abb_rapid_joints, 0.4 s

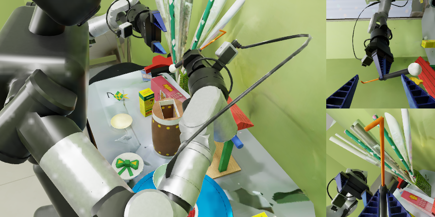R joints -51 -57 34 -109 44 -33 73, 398 52 454, 19 98 1, 70 -13 -71, 13. L joints -2 55 19 -123 -41 -61 61, 312 126 462, 18 -98 0, 0 0 -100, 75. Camera 169 -611 851, 14 73 -67, 98 -19 0
T_ROB_R: MoveAbsJ [-51.1,-56.7,34.0,-109.2,44.4,-32.7,73.1], vmax, fine, tool0;
T_ROB_R: g_MoveTo 12.6;
T_ROB_L: MoveAbsJ [-2.4,55.3,19.0,-122.7,-41.0,-60.6,61.4], vmax, fine, tool0;
T_ROB_L: g_MoveTo 74.8;

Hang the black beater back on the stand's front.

T_ROB_R: MoveAbsJ [-44.3,-58.2,31.1,-118.2,52.1,-22.9,63.8], vmax, fine, tool0;
T_ROB_R: g_MoveTo 0.0;
T_ROB_L: g_MoveTo 75.1;
